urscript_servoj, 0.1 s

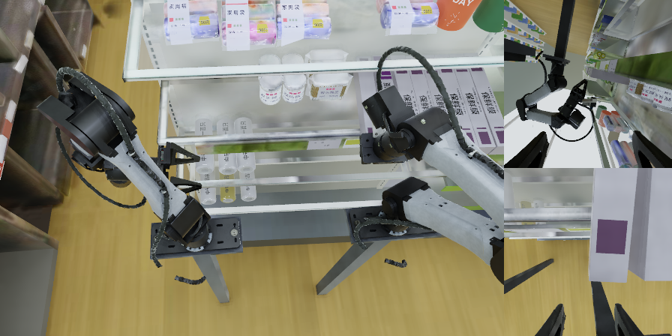R joints 24 42 31 -61 10 25, 147 -195 347, 35 -3 -94, -4 -100 2, 48. L joints 48 118 46 -87 40 -27, 137 222 333, -1 -96 -27, 97 6 -23, 80. Camera -256 122 1132, 44 -4 -90, -8 -100 0
servoj([0.4245, 0.7308, 0.5375, -1.0685, 0.1719, 0.4367]) # right
rq_move(124) # right
servoj([0.8348, 2.0579, 0.7992, -1.5223, 0.6914, -0.4793]) # left
rq_move(37) # left

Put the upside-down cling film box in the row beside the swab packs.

servoj([0.6540, 0.7862, 0.5889, -1.1173, 0.2790, 0.7159]) # right
rq_move(36) # left
